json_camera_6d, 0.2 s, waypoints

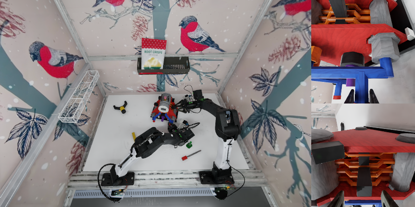R 171 33 962, -84 17 52, 49 65 58, 46. L 112 162 940, -32 -51 80, 49 63 60, 17. Camera 897, -2 -64 -77
{"right": {"position": [0.171, 0.033, 0.962], "rotation": [0.243, -0.743, 0.624, 0.493, 0.648, 0.580], "gripper": 0.046}, "left": {"position": [0.112, 0.162, 0.940], "rotation": [0.810, -0.585, -0.043, 0.489, 0.633, 0.600], "gripper": 0.017}}

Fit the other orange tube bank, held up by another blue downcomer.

{"right": {"position": [0.173, 0.032, 0.963], "rotation": [0.242, -0.753, 0.612, 0.493, 0.638, 0.591], "gripper": 0.046}, "left": {"position": [0.114, 0.158, 0.944], "rotation": [0.799, -0.599, -0.049, 0.507, 0.629, 0.589], "gripper": 0.002}}
